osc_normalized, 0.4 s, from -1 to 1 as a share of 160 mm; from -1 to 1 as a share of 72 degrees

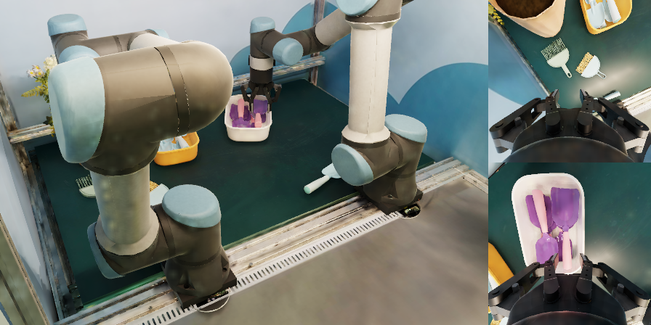R 465 -146 109, 2 -1 -100, -54 -84 0, 46. L 331 423 240, 0 0 -100, -50 -87 0, 46. Camera -633 538 830, 70 -40 -59, -49 -87 0

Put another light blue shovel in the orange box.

[-0.766, 0.032, -0.003, -0.070, -0.068, -0.209, -0.08, -0.004, 0.004, 0.001, 0.000, 0.000, 0.000, -0.09]
